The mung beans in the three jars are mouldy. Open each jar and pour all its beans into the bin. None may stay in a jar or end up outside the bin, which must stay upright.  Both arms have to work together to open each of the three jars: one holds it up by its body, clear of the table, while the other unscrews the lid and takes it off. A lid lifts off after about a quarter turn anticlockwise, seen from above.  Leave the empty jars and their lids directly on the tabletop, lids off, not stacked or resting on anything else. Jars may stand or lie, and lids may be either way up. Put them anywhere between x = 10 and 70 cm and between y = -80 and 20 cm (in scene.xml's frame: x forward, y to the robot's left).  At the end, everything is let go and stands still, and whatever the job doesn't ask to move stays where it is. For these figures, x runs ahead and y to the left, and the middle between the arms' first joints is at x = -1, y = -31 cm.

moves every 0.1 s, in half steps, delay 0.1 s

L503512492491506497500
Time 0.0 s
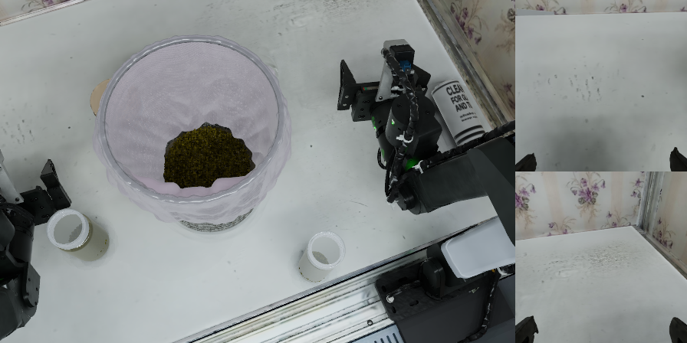C571 R551681363487520597599503512093 L407684315480548586596494526093

L505524485479512493500
L497484486488508487500
L488432493502502482500
L509356493530502483500
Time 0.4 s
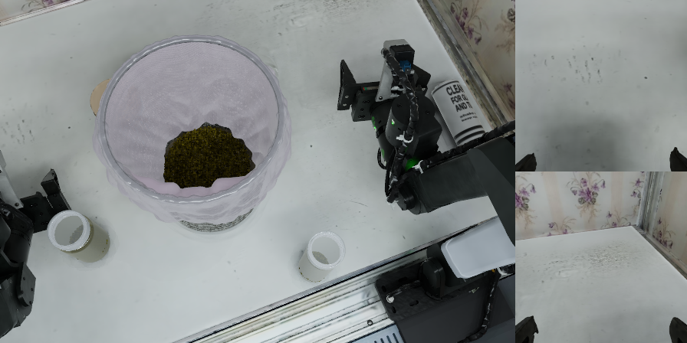C571 R551681363487520597599503512093 L407687312484555582596492525093

L533314486548504483500
L572312460560514481500
L598328442563522478500
L627370420561536479500
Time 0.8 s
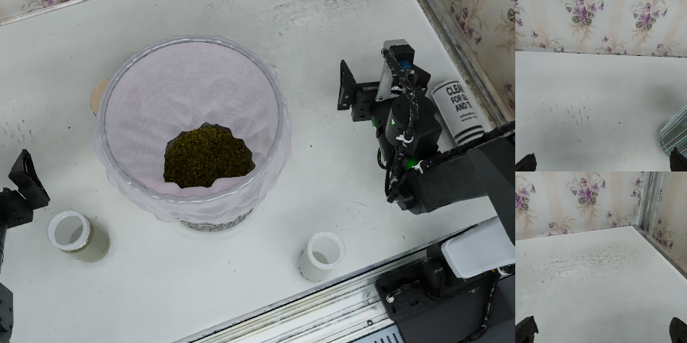C571 R551681363487520597599503512093 L411658308487531594596482519093

L642396413557546482500
L653420406554558498500
L660426404557566514500
L665438402558572529500
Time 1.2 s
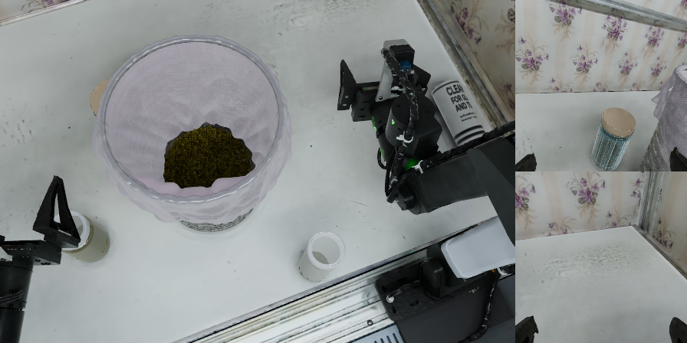C571 R551681363487520597599503512093 L432642293511499599597476489093

L667444401560574541500
L663456401560572551500
L658458397565568555500
L644460407562558546500
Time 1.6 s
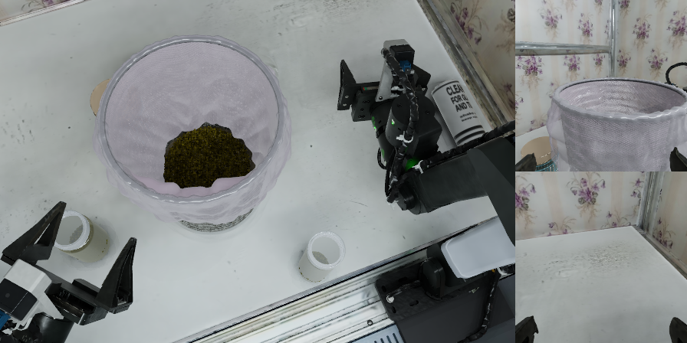C571 R551681363487520597599503512093 L458636278552478583585502447093

L634464416556550533500
L626492445523540513500
L621518471492530497500
L607548498468512488485
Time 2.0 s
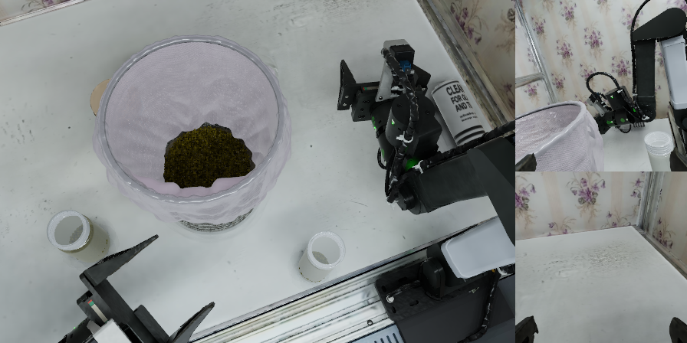C571 R551681363487520597599503512093 L483636265582477553558525422093

L592564516458498487485
L570574525458484487492
L554572526462476486500
L536562524474476491500
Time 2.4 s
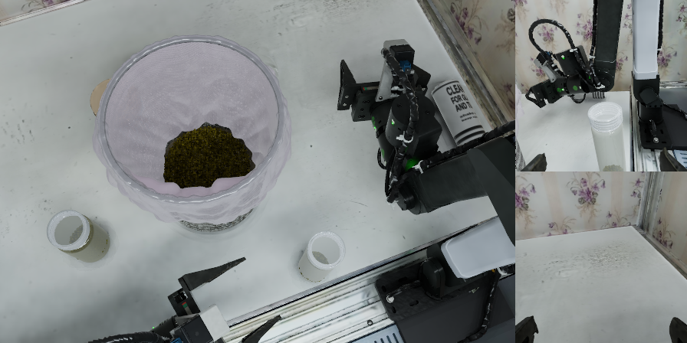C571 R551681363487520597599503512093 L503656265587500550550507414079

L526548518483478489500
L515526516490484492500
L511516510496490494500
L508490507501494492500
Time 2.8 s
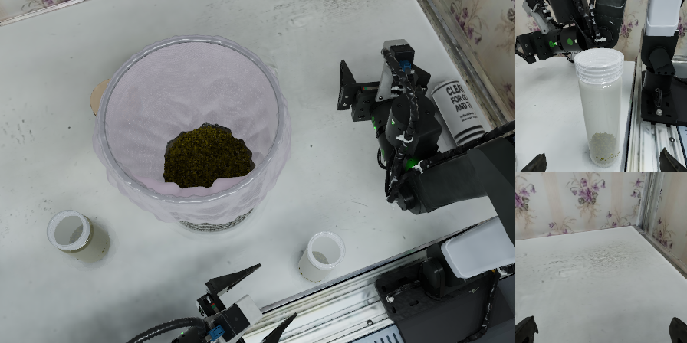C571 R551681363487520597599503512093 L508672266582513556556501417079

L506478506502496488500
L506474506502496488500
L506474506502496488500
L507478505502498490500
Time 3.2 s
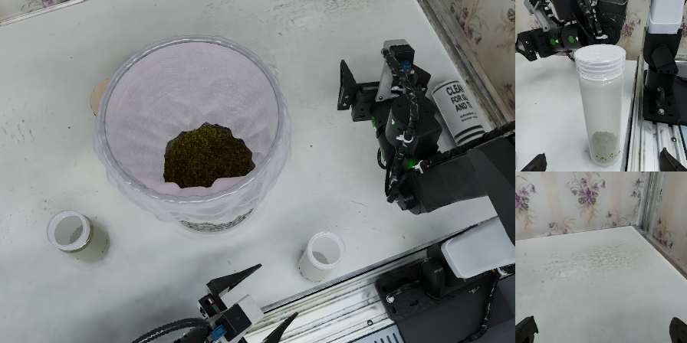C571 R551681363487520597599503512093 L508672266581513557557501418079

L507480505501498492500
L505482504501498492500
L503486503
L501492503
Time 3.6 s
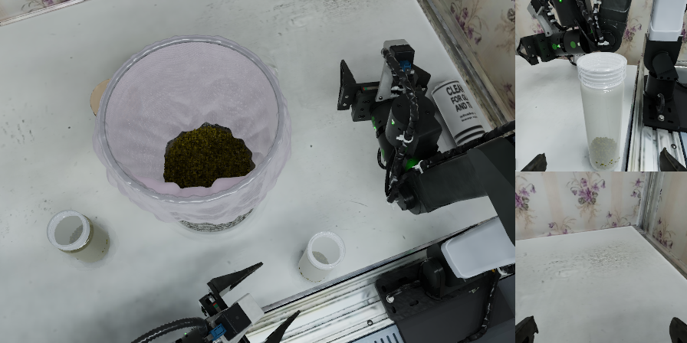C571 R551681363487520597599503512093 L509670266581510557558499418079

hold
hold
hold
hold
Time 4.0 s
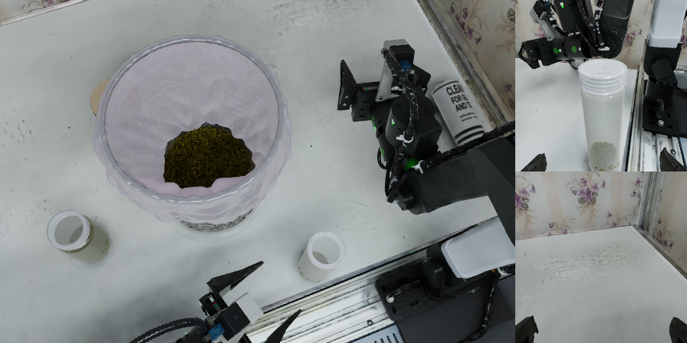C571 R551681363487520597599503512093 L509669266581509558558498419079

hold
L510494502503504499500
L521484501505508493500
L540494519504508495500
L551508535503506499500
L560526551501504504500
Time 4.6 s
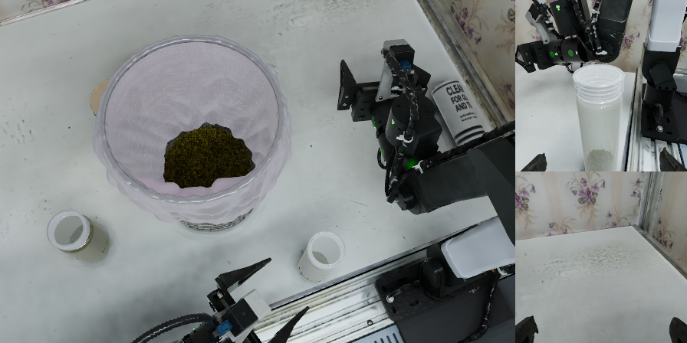C571 R551681363487520597599503512093 L513669269582508557557498418079

L565534555497502508500
L557526548498502506500
L548520538
L529514525501502504500
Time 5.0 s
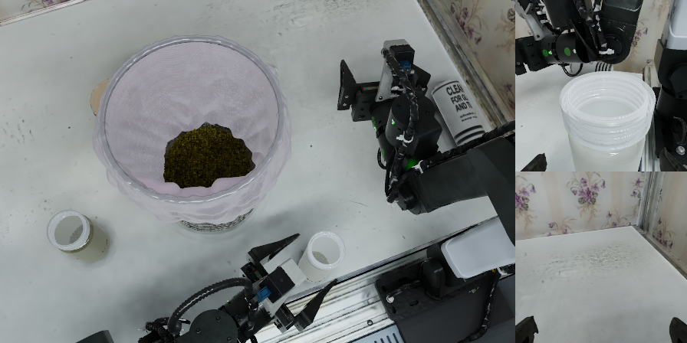C571 R551681363487520597599503512093 L523673278581508558558498419079

L517514517501500504500
L508512507
L503512503
L499512502
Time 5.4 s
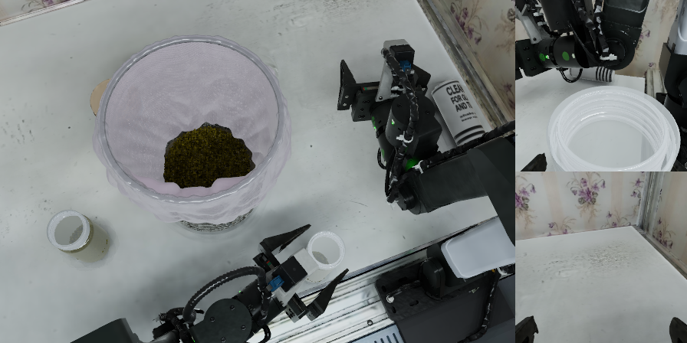C571 R551681363487520597599503512093 L526673281581507558558498419079

L499512502
L499512502
L499512502
L499512502
L500510500
L500506500
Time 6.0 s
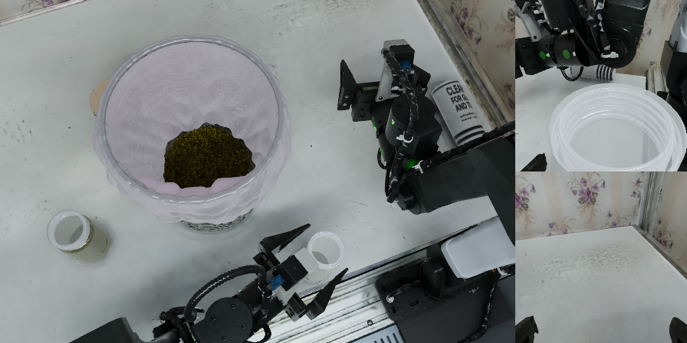C571 R551681363487520597599503512093 L526674281581509558559498419079

hold
hold
hold
hold
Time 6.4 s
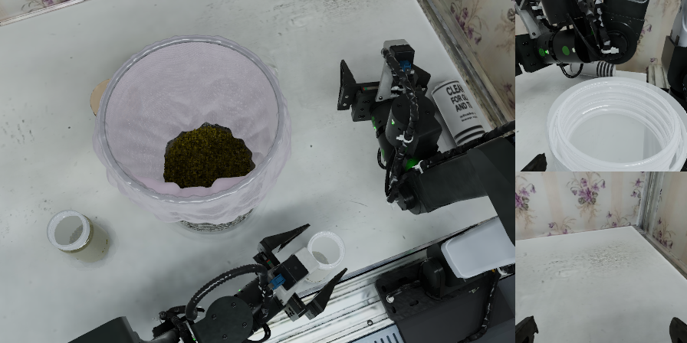C571 R551681363487520597599503512093 L526675281581510558558499419079

R506516494490506503500 L501498498501502498460
R516534486479512505500 L500498500501500498460
R517528476474518512500 L500498500501500498460
R515514469473522516500 L500500500500500500460
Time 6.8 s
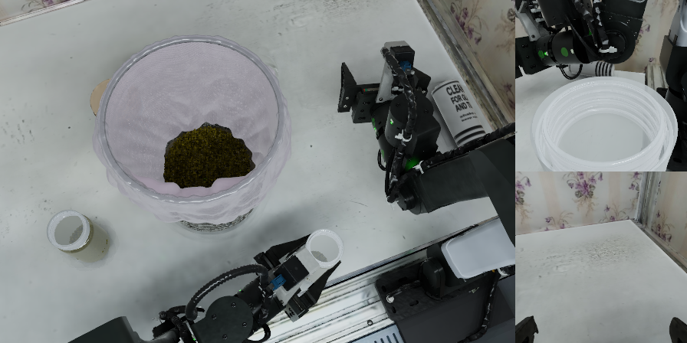C571 R551683362489525596599505510093 L526675281581510558558499418049

R505480462479524524500 L498500499500500500460
R500462458483526530500 L498500499500500500460
R497440454486526533500 L500516494495504509490
R499432449486526533500 L502530488491508520490
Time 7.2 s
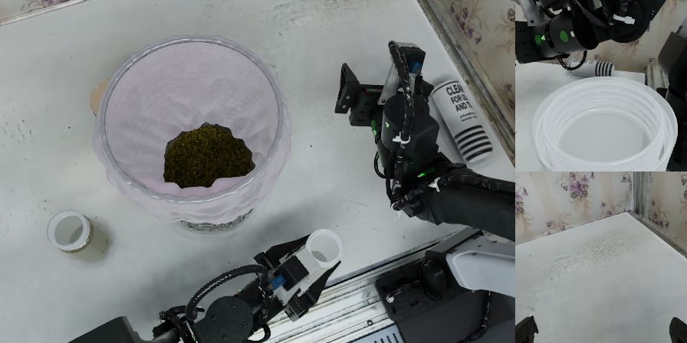C571 R549676356492528596598519503093 L526675281581510557558499418049

R501426443484524533500 L498524470490520528490
R501422437485522531500 L492518450487530536490
R495418430482518526500 L466506422485544537490
R491412425484516522500 L442492401485554535490
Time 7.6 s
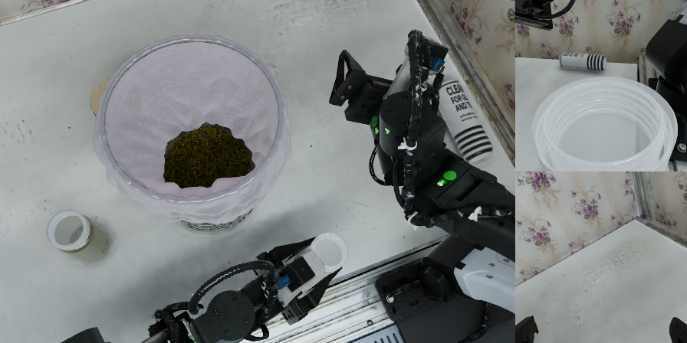C571 R543658348490526596592540498093 L526674278584519550551501414049

R473402416484506514500 L415474399487556525490
R463394408488498509500 L406466402487554519490
R450402397492486497500 L401462414487550512490
R445414393496480488500 L404462419486546510490
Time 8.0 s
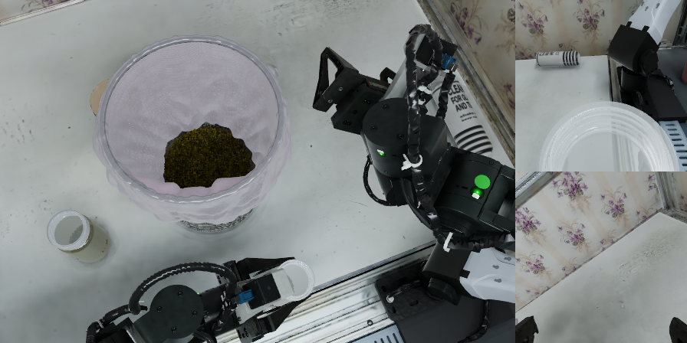C571 R532637334478528594585553504093 L513663269592525531532503405049

R439432385500472477500 L404458429485540507490
R436442381505466470500 L406448436485534505490
R440450372512458462500 L409426457492522499490
R445454370517454457500 L412410473499512496490
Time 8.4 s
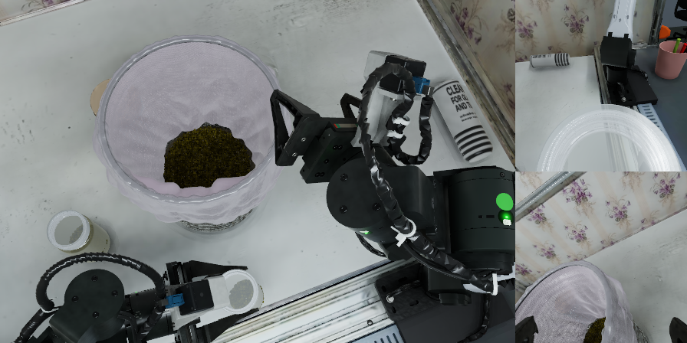C571 R515623312456530585584548526093 L496652265594526521522501402049

R446466360521448454479 L421420489501502496490
R447476353522442451479 L434432500501498496490
R449490352523440449489 L454454503501496498490
R452498355525440449500 L469464504501496496490
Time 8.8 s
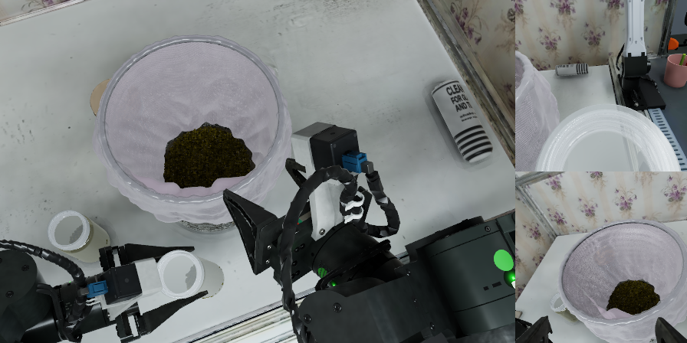C571 R502617285435536568576530557073 L482639269593522529529503404049

R459506377521450454500 L488478493
R464510398519458460500 L498484489
R476506436514476473500 L504484484
R486498463510486484500 L503484486
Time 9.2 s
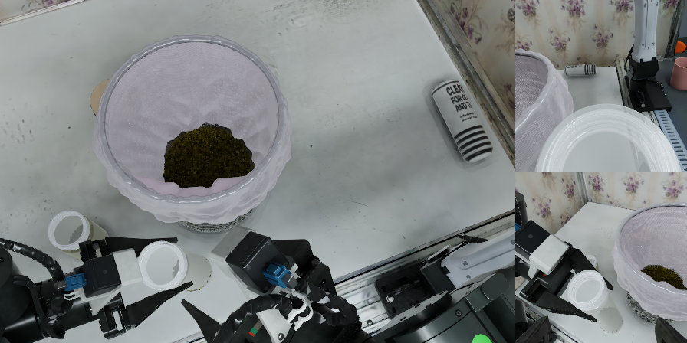C571 R493618264427544552562512577073 L479637270592522532532503405049

R498496487507494492500 L503486486
R505494498506498496500 L503484486
R508496503506498496500 L503486491
R509496503506498496500 L503490492
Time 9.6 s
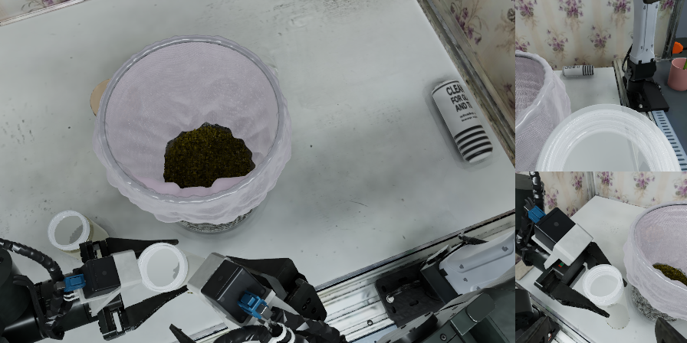C571 R491618260426546550560509580073 L479636270593521530530503405049

R508496503506498496500 L502494494
R508496503506500496500 L501498496
R508494503
R505496504
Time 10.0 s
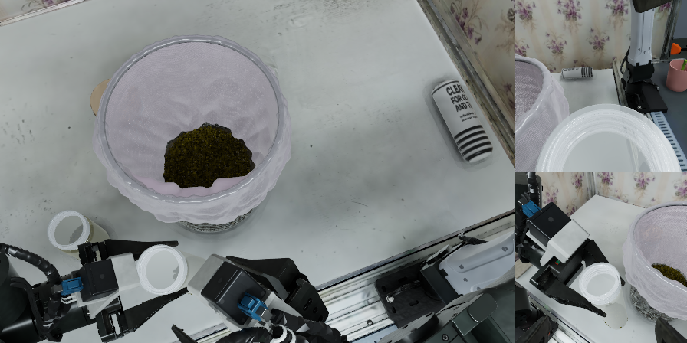C571 R492618260427546550559507580073 L479635269593521530530503405049

R503500503
hold
hold
hold
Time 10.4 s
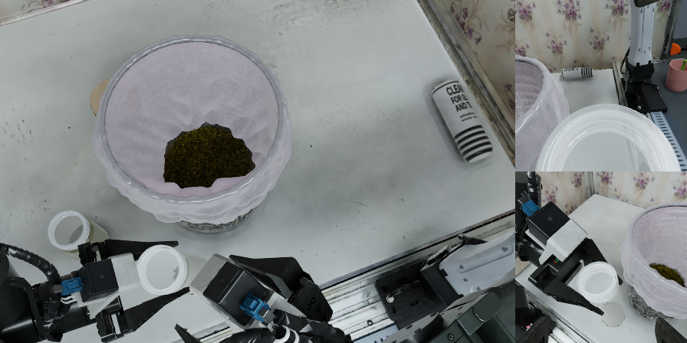C571 R492617260427547550559506581073 L479635269593521530530503405049

hold
hold
hold
hold
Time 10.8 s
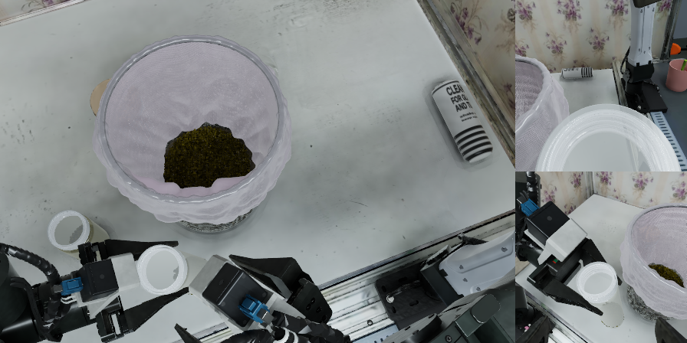C571 R492617261427546550559505580073 L479635269593521530530503405049

hold
hold
L501498520497486497490
L505494540493472491490
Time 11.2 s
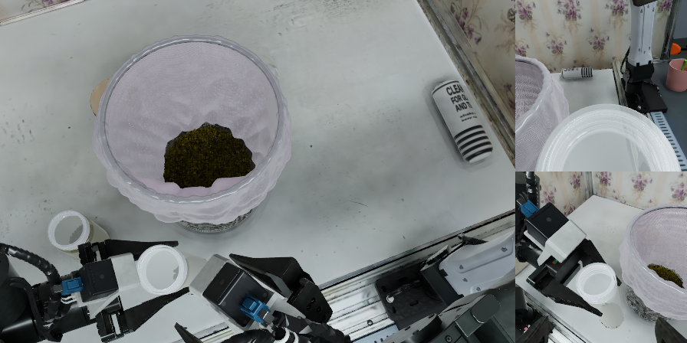C571 R492617261427546551559505580073 L480635269593521530530503405049

L524508551488462485490
L539528557483456481490
L563550550482456479490
L576550549487454476490
